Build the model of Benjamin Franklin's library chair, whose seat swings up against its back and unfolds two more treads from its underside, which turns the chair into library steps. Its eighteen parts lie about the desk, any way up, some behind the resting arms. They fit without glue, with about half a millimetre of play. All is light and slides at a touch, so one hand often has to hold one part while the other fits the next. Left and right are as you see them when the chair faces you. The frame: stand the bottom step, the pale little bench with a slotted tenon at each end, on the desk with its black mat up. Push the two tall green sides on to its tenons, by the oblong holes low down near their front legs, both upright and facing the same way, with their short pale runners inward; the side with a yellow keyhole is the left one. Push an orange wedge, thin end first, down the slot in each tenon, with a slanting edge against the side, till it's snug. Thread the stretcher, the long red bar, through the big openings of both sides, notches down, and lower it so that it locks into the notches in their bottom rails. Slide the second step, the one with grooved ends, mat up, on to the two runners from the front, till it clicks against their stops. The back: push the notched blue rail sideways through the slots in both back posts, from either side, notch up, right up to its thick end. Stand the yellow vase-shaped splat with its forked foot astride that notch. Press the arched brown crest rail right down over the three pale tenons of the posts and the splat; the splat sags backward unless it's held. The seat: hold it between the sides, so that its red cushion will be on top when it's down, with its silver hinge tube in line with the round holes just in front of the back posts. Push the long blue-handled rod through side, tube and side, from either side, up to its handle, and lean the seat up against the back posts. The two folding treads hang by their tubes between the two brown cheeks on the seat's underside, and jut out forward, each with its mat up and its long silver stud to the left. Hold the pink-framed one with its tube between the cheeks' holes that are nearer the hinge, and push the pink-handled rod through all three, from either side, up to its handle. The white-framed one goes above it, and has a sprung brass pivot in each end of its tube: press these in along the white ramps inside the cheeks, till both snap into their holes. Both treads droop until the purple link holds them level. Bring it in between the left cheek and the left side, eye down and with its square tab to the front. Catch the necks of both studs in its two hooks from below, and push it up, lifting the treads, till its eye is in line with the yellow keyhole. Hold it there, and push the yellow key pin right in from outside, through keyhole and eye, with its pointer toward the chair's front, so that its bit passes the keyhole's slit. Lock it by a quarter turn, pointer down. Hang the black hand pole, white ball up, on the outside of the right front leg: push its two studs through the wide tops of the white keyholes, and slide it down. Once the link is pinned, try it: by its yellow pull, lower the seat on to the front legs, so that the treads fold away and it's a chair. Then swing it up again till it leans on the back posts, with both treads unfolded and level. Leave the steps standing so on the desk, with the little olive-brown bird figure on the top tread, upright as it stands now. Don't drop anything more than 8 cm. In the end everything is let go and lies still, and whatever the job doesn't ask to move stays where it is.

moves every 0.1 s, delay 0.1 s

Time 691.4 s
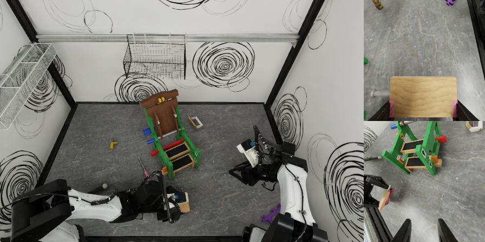C550 R549684340432564535569540560033 L506711320578560521515514402070

R438514460460499526500 L516476502503503490490
R446511458461500522500 L516476502503503490490
R452510457462500519500 L516476502503503490490
R462506468470502515500 L516476502503503490490
R469503479478502512500 L516476502503503490490
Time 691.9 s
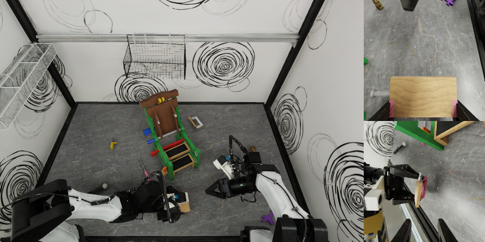C550 R528693323418558501554576535033 L506711320578559520515514402070

R476498492487503510500 L514478502503503491490
R480497498493503508500 L513480502503502492490
R485495501496503508500 L512481502503502493490
R487495501497502507500 L512481502503502493490
R491494501497501507500 L511482503503502493490
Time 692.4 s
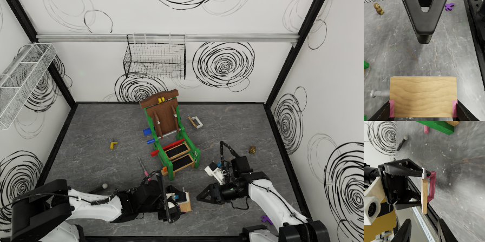C550 R520696319416555496552582524033 L507710320580557520515514402070

R493494499498500507500 L511482503503502493490
R495494498498500506500 L511482502502502493490
R496494497498500506500 L511482502502502493490
R496494496498499506500 L511482501502502493490
R496494496498499506500 L511482502502501493490
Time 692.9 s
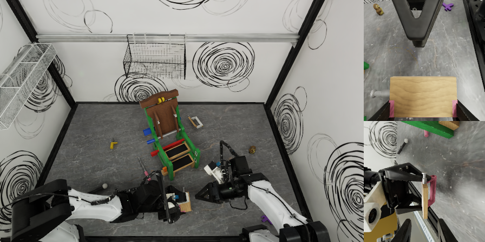C550 R519696320416554498552582523033 L507709320580557520514514402070

R496494495498498506500 L511482502502501493490
R496494495498498506500 L511482502502501493490
R496494495498498506500 L511482503502501493490
R496495495498498506500 L511482503502501493490
R496494495498498506500 L511482503502501493490
R497495495498499505500 L511482502502501493490
R497496496498499505500 L511482502502501493490
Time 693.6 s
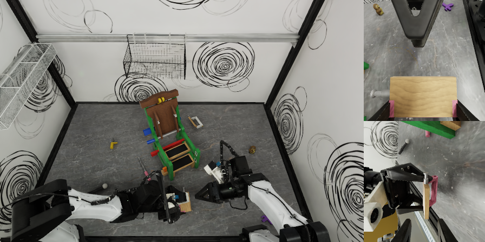C550 R519696320415553497551583523033 L507709320580557520514514402070

R497496496498499504500 L510484502502501494490
R497495497498499505500 L508486502502501495490
R497495497498499504500 L507487502502501495490
R497495497499499504500 L507487501502501495490
R497495497499499504500 L507488501501501495490
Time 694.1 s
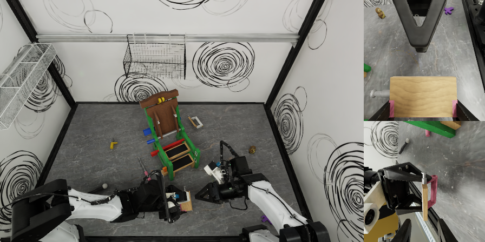C550 R519696320415553497551583522033 L508708320581555520514515402070

R497495497499499504500 L507488501501501496490
R497496497499499504500 L506489501501501496490
R497496497499499504500 L506489501501501496490
R498496497499499504500 L506489501501501496490
R498496497499499504500 L506489501501501496490
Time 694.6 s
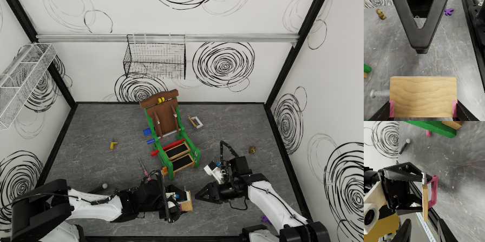C550 R519696320415552497551583522033 L508708320581555520514515402070

R498496497499499504500 L506489501501501496490
R498497497499499503500 L506489501501501496490
R498497498499499503500 L506489500501501496490
R498497498499499503500 L506490500501501496490
R498497498499499503500 L505491501501501497490
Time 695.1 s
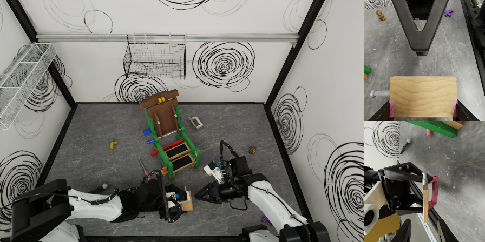C550 R519695320415552497550584522033 L509707320582554520514515402070

R498497498499499503500 L503493501
R499497498499499503500 L503493501
R499498498 L502495500
R499499498 L502495500
L502495500
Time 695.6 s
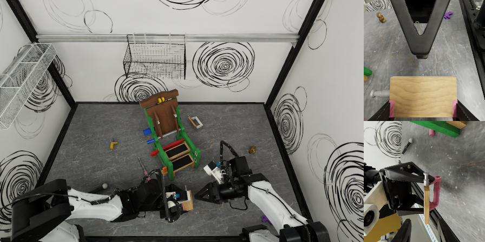C550 R518695320414550496548585522033 L509706320582553520514515402070

L502495500
L502495500
L502495501
L502495501
L501495501
L501495502
L501496502
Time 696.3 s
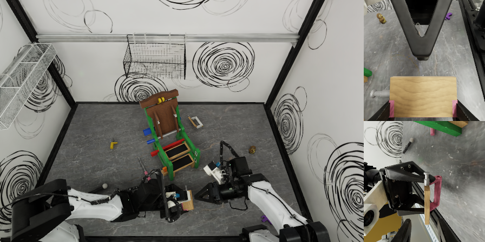C550 R518694319413549496548585522033 L509706320583553519514515402070

L501496501
L500496501
L500497501
L500497501
L500497501
L500497501
L500497501
L500497501
L500497501
L500497501
L500497501
L500497501
hold
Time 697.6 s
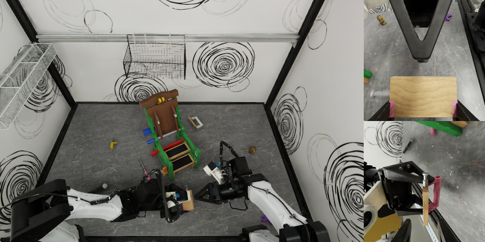C550 R518695319413549496547585522033 L510705320583552519513515402070

hold
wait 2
R498501500
R496502499
R493504499
R491504500
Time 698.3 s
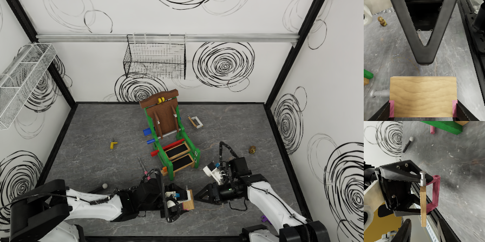C550 R518695318413549495547585522033 L510705320583552519513515402070

R490503503
R490502505503503500500
R490503507503503499500
R491503508503503499500
R493502510503504498500
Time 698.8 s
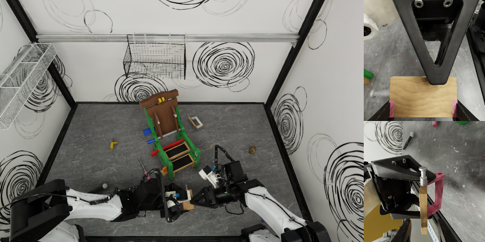C550 R514697316413548492546586521033 L510705320583552519513515402070

R493503510503504498500
R493504509503504498500
R493503509503503498500
R494502509503503498500
R496501510503503498500
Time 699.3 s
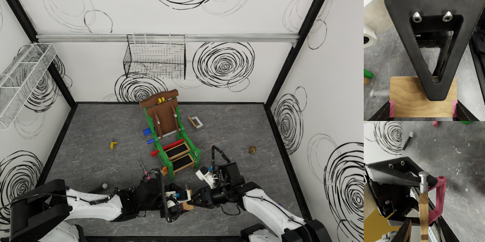C550 R511699316413548493546586521033 L510705320583552519513515402070

R498501509503503498500
R499501508502503498500
R500501507502503498500
R500501506502503499500
R500501506502503498500
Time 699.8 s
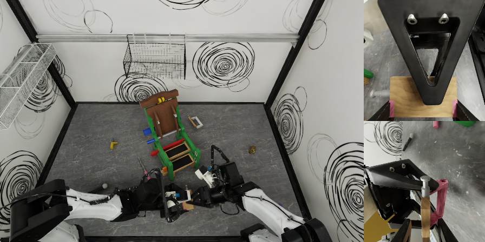C550 R511699317413548493546586521033 L510705320583552519513515402070

R500501507502503498500
R499500507503503499500
R499499507503502499500
R499499507503502499500
R499499507503502499500
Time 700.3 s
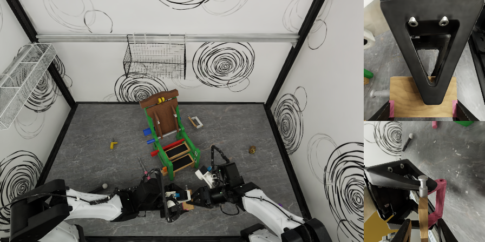C550 R511699317413548494546586521033 L510705320583552519513515402070

R499499507503502498500
R499499507503502498500
R499499507503502498500
R500499507503502499500
R500499507503502499500
R499498506503502499500
R499498506503502499500
R499498506503502499500
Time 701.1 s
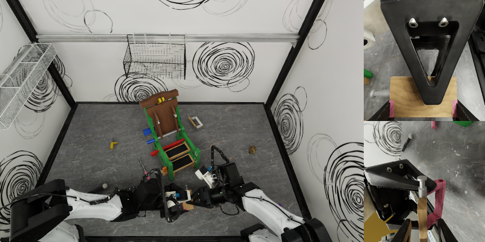C550 R511699317413549494547586521033 L510705320583552519513515402070

R499498506503502499500
R499498506503502500500
R499498506503502500500
R500498505503501500500
R500498505
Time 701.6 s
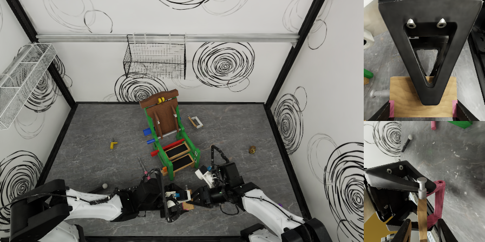C550 R511699317413549495547586521033 L510705320583552519513515402070

R500498504
R500498504
R500498505
R500498504
R500498504
R500498504
R500498505
R500498505
R500498504
R500498504
R500498504
R500498504
R500498504
R500498504
R500498504
R500498504
R500498504
R500498504
R499498503
R499498503
R499497503
R499497503
R499497503
R499497503
R499497503
R499497503
R499497503502501500467
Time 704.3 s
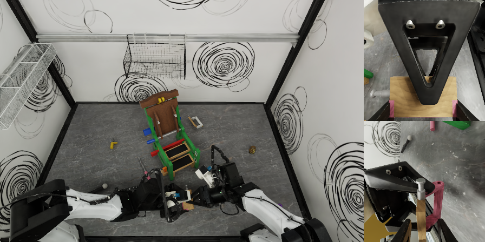C550 R511699318413550495548585521034 L510705320583552519513515402070

R499497503502501500467
R499498503501501500486
R500500503500501500493
R500500503500501500493
R500500503500501500493
R500500502
R500500502
R499500502
hold
hold
R500500502
R500500503
R500500503
R500500502
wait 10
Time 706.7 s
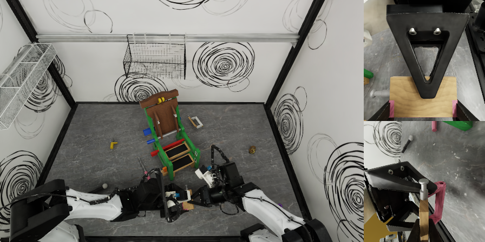C550 R511699318413549495547585522008 L510705320583552519513515402070

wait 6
L500501500
L499502501
L499502501
L499502501
L499502501500500500514
L499502501500500500512
L499502501500500500511
R500499497 L498504500
R500500495 L497505500
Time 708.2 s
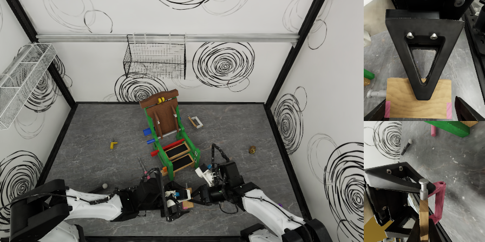C550 R510699319413550498548585523008 L510704321584551520514515402082

R500500495 L497506499
R500500495 L493504498
R500500495 L490502498
R500500495 L485499496
R500500495 L481495495
R500500495 L479496494
R500500495 L479499494500501504500
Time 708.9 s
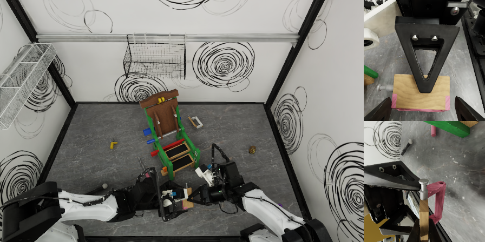C550 R510699320413550498548585523008 L508701321585549521515515402082

R500500495 L482504493499502505500
R500500495 L484507493499502506500
R503494503504499499493 L487510494499502506500
R505488510509500498493 L490511495500502505500
R511477519519500495493 L491511496500502505500
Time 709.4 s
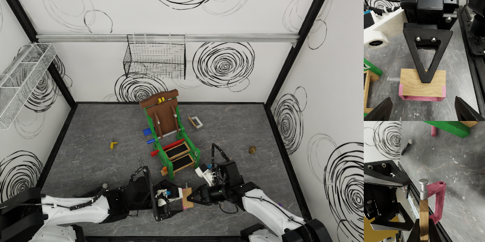C550 R510698320413550498548584524008 L504698320585548521515515402082

R517470524526501493493 L492510497500502505500
R525463525533501488493 L493509497500502504500
R530460522536500484493 L494508497500502504500
R536460515537500479493 L493508500497497506500
R541461510536499476493 L492508503493493508500
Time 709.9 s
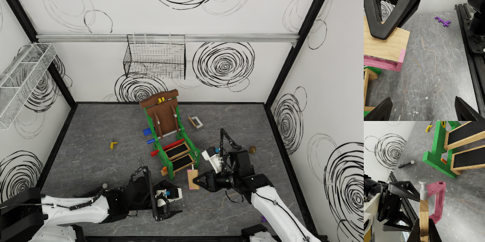C550 R517681332418553523556564552008 L503699320585549520515514402082

R544463500534499472493 L490507508487485511500
R545465494532499470493 L490502513483479512500
R542472490530497468493 L484497515480470515460
R539479491528495466493 L475497515477464517460
R528493506527492466493 L464496512477459519475
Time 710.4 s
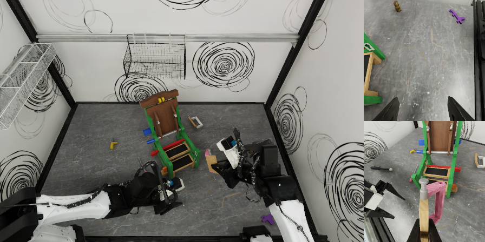C550 R532661335437556554570512570008 L502698324575560527534499406053

R519503522528489467493 L454495511478455521500
R508512538529486468493 L443492509481453522500
R501514551532484469493 L435487507483451522500
R493515557534484469493 L431490508488449522500
R490512558537484470493 L430493509493448521500
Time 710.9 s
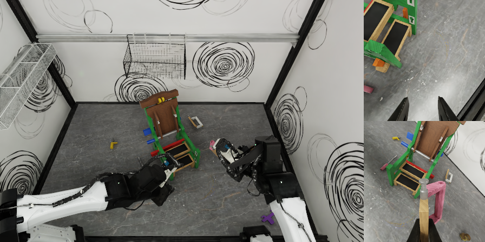C550 R537662345450556566556463574008 L492689329547578541577486438039

R487505555540485470493 L440512515499447521500
R487502553541486471493 L450530521503447521500
R485498546541487472493 L460543525509450519500
R485497542540489473493 L466542526514453516500
R486496534536491476493 L472531526520460512500
